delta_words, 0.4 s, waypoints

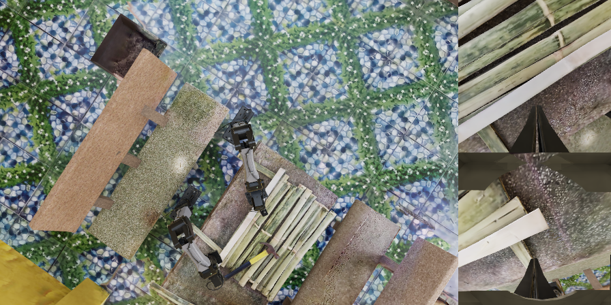R -126 1940 -543, 0 100 -1, -90 -1 -44, 1. L 113 1928 -245, 11 91 -41, -92 -6 -40, 3. Camera 2012, -2 100 0, 100 2 0

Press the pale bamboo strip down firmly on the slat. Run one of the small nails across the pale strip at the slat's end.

R up 3 near 4 tipaway 0 close 1 L right 38 up 8 away 70 tipaway 5 ccw 11 tipleft 2 close 1
